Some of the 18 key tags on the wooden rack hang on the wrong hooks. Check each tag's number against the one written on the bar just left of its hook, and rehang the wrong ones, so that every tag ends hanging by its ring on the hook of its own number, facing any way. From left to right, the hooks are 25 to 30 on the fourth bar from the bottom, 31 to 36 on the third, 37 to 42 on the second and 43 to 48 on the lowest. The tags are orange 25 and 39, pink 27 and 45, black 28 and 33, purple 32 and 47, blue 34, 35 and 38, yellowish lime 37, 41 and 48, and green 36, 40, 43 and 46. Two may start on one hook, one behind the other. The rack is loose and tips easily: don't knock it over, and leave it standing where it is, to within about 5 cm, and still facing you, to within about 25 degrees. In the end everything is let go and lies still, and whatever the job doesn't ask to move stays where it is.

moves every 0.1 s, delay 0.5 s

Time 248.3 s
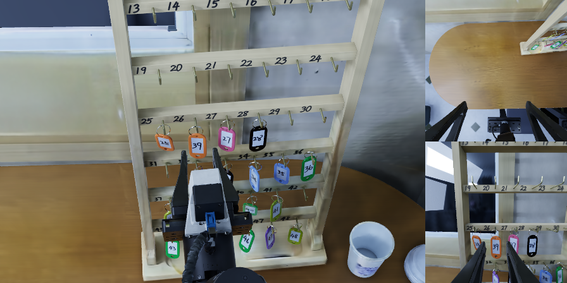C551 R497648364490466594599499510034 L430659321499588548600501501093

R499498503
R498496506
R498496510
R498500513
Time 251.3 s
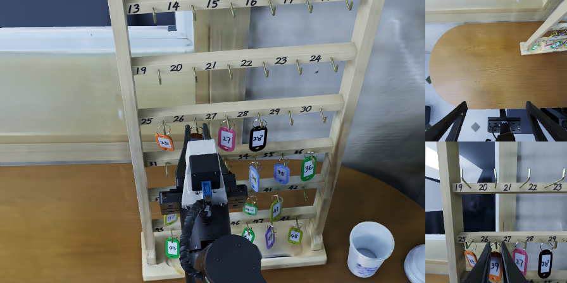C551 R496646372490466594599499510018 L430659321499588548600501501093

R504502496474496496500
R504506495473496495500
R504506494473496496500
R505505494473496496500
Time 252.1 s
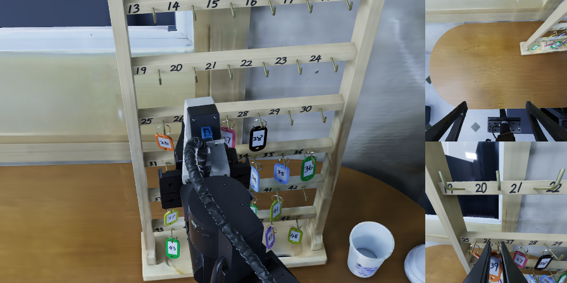C551 R495644372483503599599500517018 L430659321499588548600501501093

R504502499497501500500
R503502500
R502499501
R502497501
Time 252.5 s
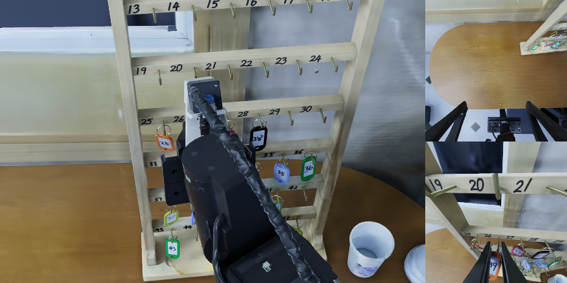C551 R495645371479527594598501521018 L430659321499588548600501501093

R502496501
R501496501
R501497501
hold
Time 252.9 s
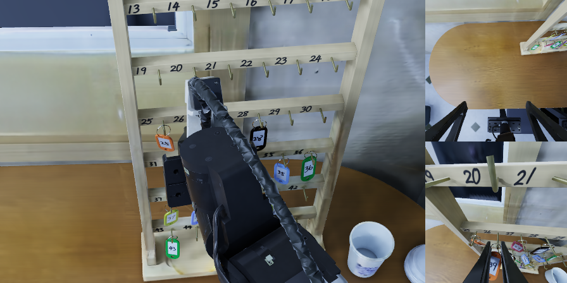C551 R495646370479532593598502521018 L430659321499588548600501501093

hold
hold
R501500500
R501500499
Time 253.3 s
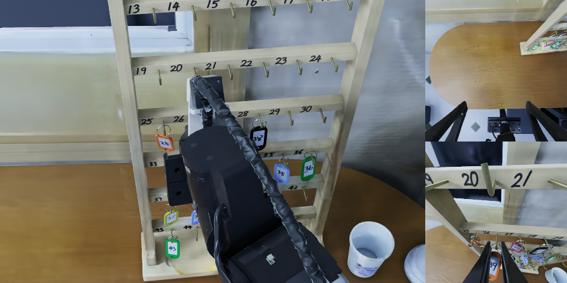C551 R496645370479531593598502521018 L430659321499588548600501501093

R502498499
R502495498
R502493498501500501500
R502492498
R502491498502500501500
R501489498
R501487497503500502500
R501486497503500502500
R502487497503500502500
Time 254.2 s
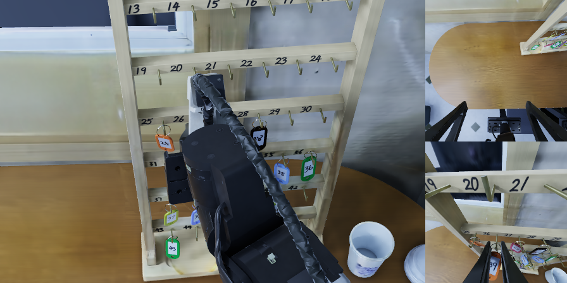C551 R496645370479531593598503521018 L430659321499588548600501501093

R502484496503500502500
R503482495504500502500
R504480493504500503500
R506482490504500502500
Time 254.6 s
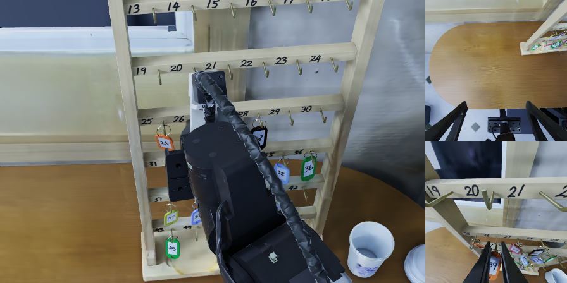C551 R496643370479530593598503521018 L430659321499588548600501501093

R508481487504500502500
R508483481504499502500
R507488476503499502500
R507502475501500501500
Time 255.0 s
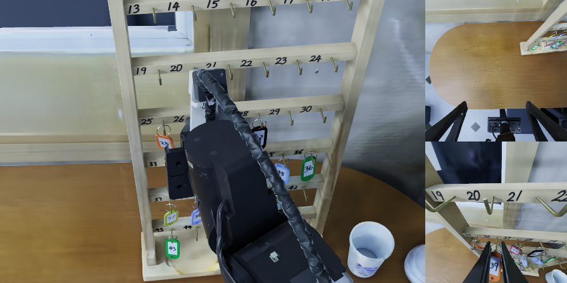C551 R496642370479529593598503521018 L430659321499588548600501501093

R508513478500501500500
R507524481500502500500
R509529485500503500500
R511528490501504500500
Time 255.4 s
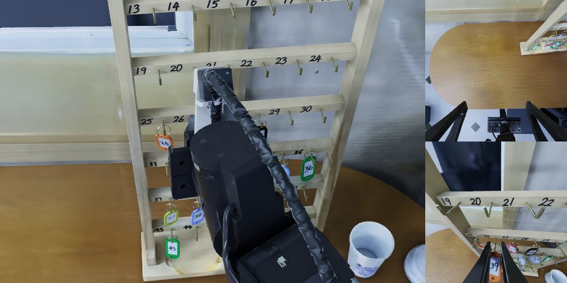C551 R498639368479527594598504521018 L430659321499588548600501501093

R512525493502504501500
R511523495503504502500
R511523497503504502500
R510523499503504502500
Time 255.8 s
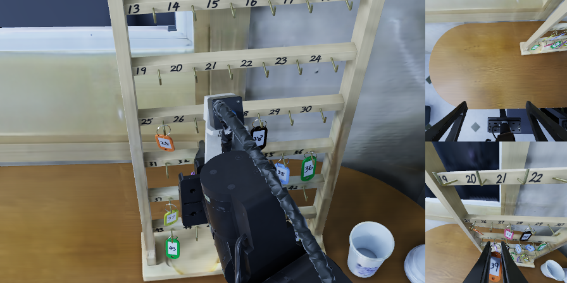C551 R500646363480530593598503520018 L430659321499588548600501501093

R510523501503504502500
R511524504503504502500
R510526506502504502500
R507518505502503502500
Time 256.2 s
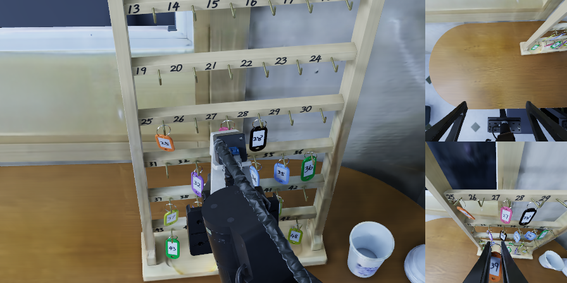C551 R503659361484534593599501517018 L430659321499588548600501501093

R504520507
R503521507501502500500
R503524507
R503523507
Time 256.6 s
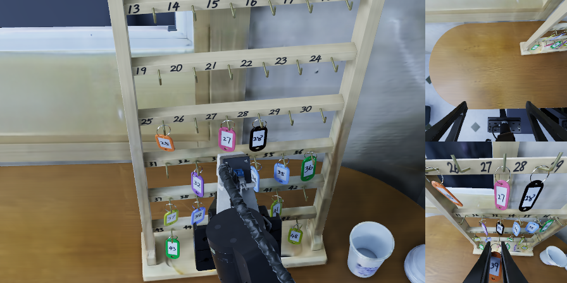C551 R505669361486534593599501514018 L430659321499588548600501501093

R503519507
R502514506
R500513505
R499513503
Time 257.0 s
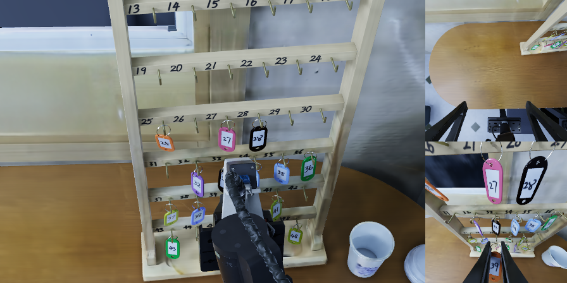C551 R507674364488533594599502512018 L430659321499588548600501501093

R499513503
R499514504
R499513504
R499512502
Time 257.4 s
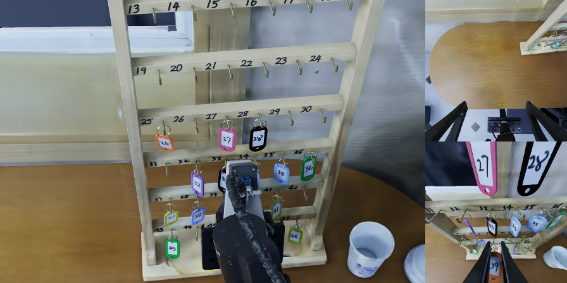C551 R508678366490533594599502510018 L430659321499588548600501501093

R498508500
R498506498
R498506498
R498506498
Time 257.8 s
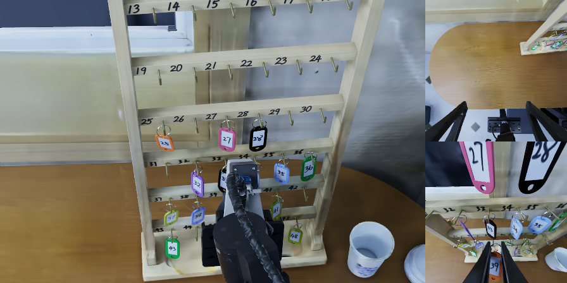C551 R508680368490533594600502509018 L430659321499588548600501501093

R498506498
R498507498
R499506498
R499504499
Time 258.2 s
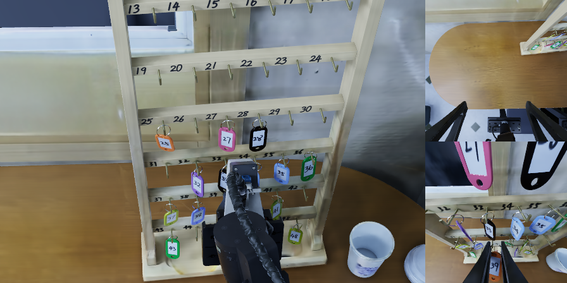C551 R508681369490533594600503509018 L430659321499588548600501501093

R499502499
hold
hold
hold
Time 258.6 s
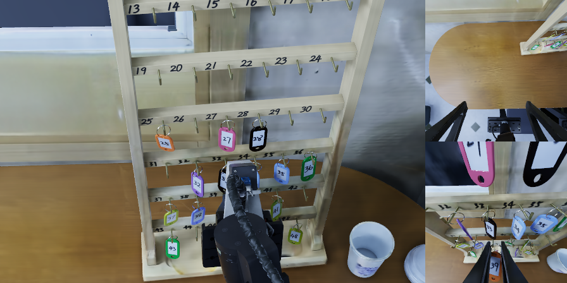C551 R508681369489533594599502510018 L430659321499588548600501501093

hold
R498502501
R495505502499500500500
R495507503498500499500
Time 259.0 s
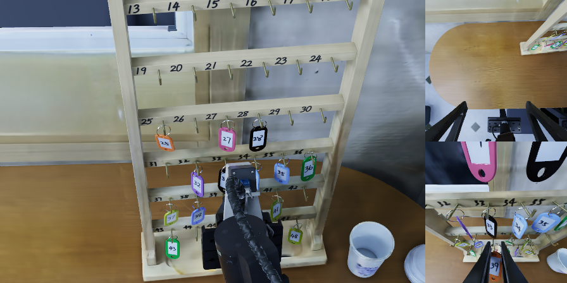C551 R508682368489533594599502511018 L430659321499588548600501501093

R496507504
R496504504499500500500
R496501504
R496500504500500500500
R495499505
R495498505500500501500
R495497505
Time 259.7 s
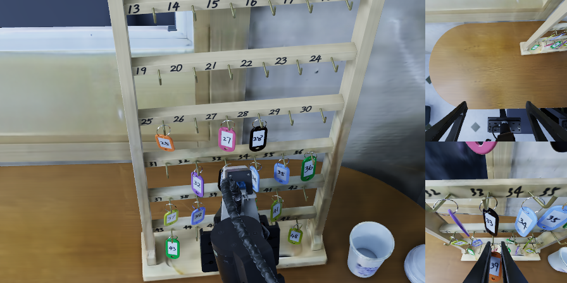C551 R507686369490536593599500511018 L430659321499588548600501501093

R495496506
R495495506501500501500
R495491506
R495487505
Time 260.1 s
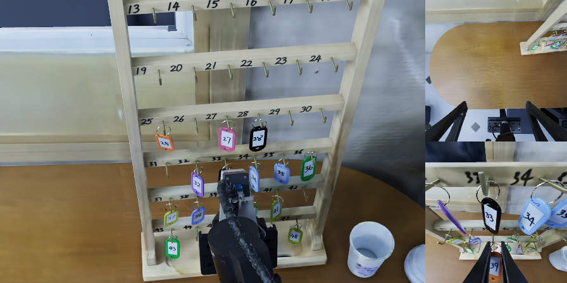C551 R507690370490538592599499511018 L430659321499588548600501501093

R496486505502500502500
R496487504
R496488504
R497492502
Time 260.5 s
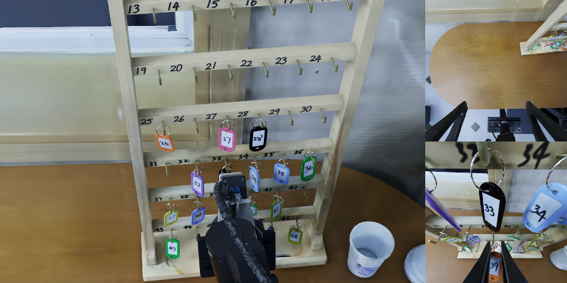C551 R507693370491540591599498511018 L430659321499588548600501501093

R498493502
R498493501
R498493501
R498494501
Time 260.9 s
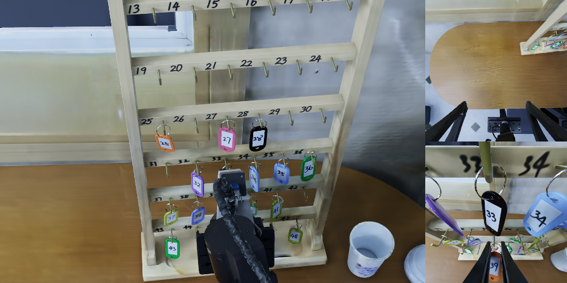C551 R506691371490539591599499511018 L430659321499588548600501501093

R498494501
R498494501
R498494501
R498494501
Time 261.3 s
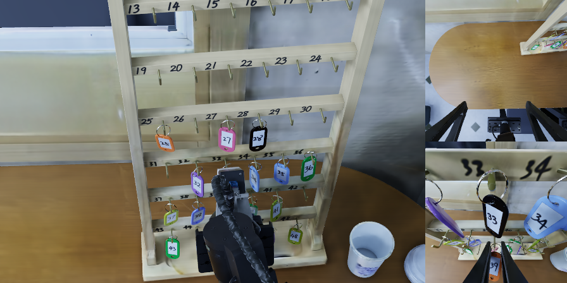C551 R506691371491540591599498511018 L430659321499588548600501501093

R498495501
R498495501
R499495501
R499495501
R499496501
R500502499
R503505498
R505507498
R504508498
R504508498
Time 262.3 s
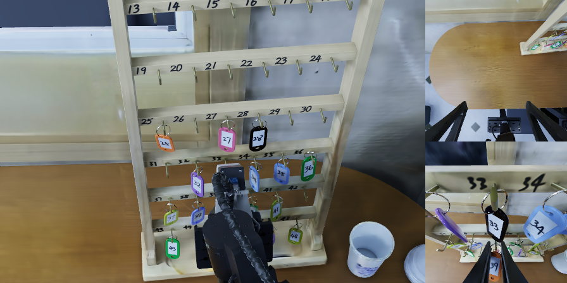C551 R505689372490538592599500511018 L430659321499588548600501501093

R504507498498501498514
R504508498498501498514
R503508497498500498509
R503507498
R503507497
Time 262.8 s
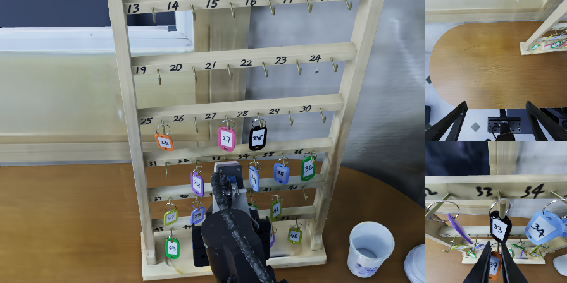C551 R505688372489536592599500512018 L430659321499588548600501501093

R502506498
R502504493
R502502488
R503500483
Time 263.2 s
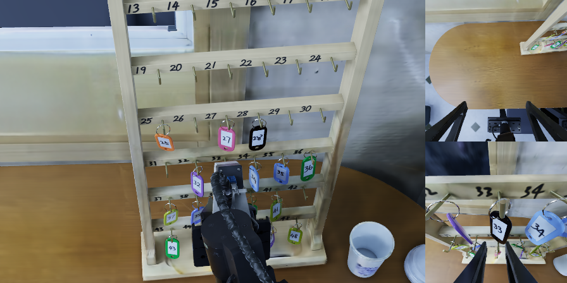C551 R505688372489537592599500512031 L430659321499588548600501501093

R503495481
R503490478505501501500
R504490476508501502500
R507489473512502503500
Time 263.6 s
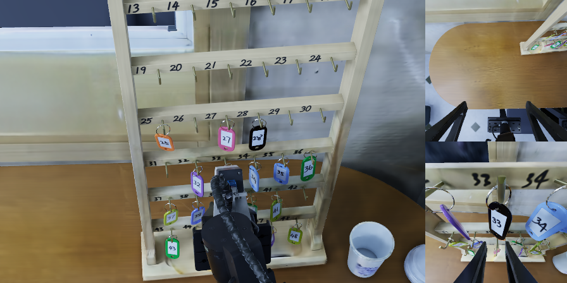C551 R505690371490538592599499512031 L430659321499588548600501501093

R507484474515502504500
R508478474517502504500
R508473475518502505500
R508472475519502505500
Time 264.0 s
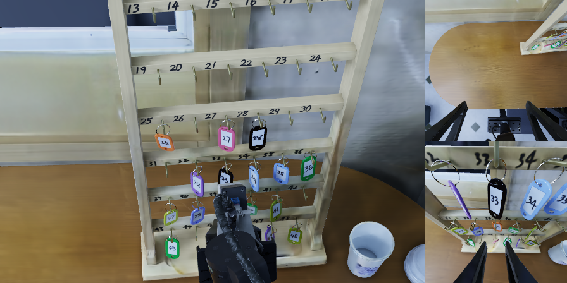C551 R507692364489539591599498512031 L430659321499588548600501501093

R508473475519502504500
R508476476518502504500
R508477479516502504500
R507477484514502504500
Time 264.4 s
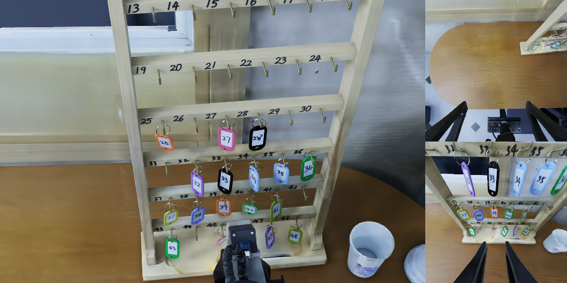C551 R509693353489532594599498512031 L430659321499588548600501501093

R505478487511502504500
R504481488509502503500
R504485489506501502500
R504489490505501501500
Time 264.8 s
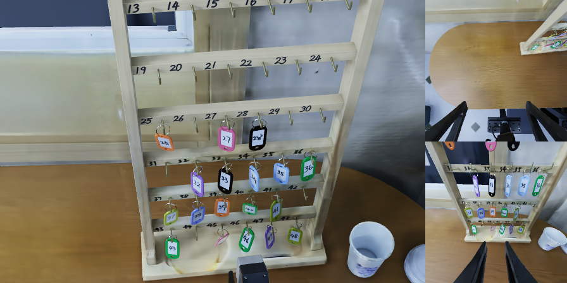C551 R512690344489519598599498512031 L430659321499588548600501501093

R503491493504501501500
R502493493503501501500
R502494492
R502493492
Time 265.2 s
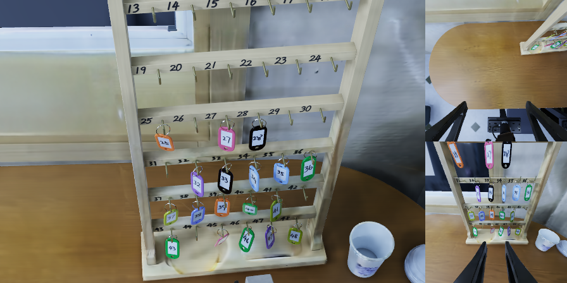C551 R513687340489510599599499511031 L430659321499588548600501501093

R501494494
R501497497
hold
hold
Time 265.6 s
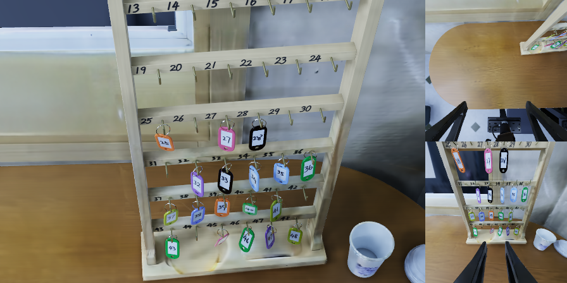C551 R514686337489508599599499511031 L430659321499588548600501501093

hold
hold
hold
hold
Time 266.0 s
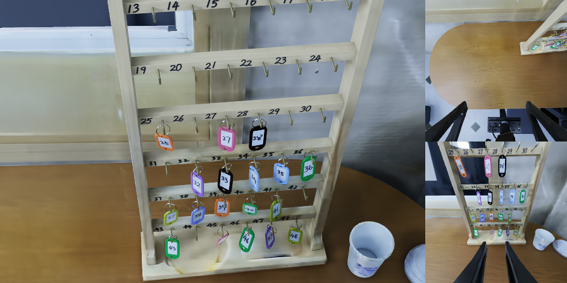C551 R514684336489506599599500511031 L430659321499588548600501501093

hold
hold
hold
hold
hold
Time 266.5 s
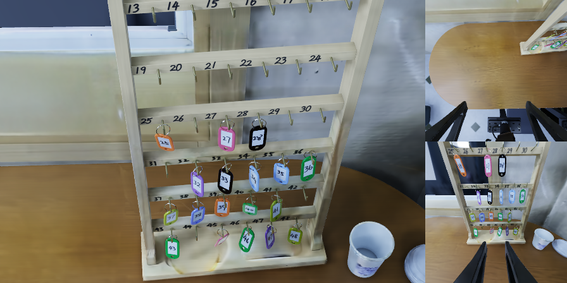C551 R514684335490506599599500510031 L430659321499588548600501501093

hold
hold
hold
hold
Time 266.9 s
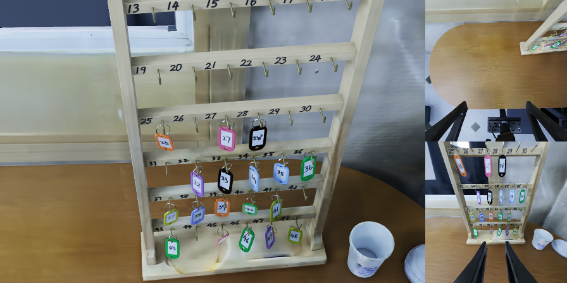C551 R514684335490506599599499510031 L430659321499588548600501501093

done
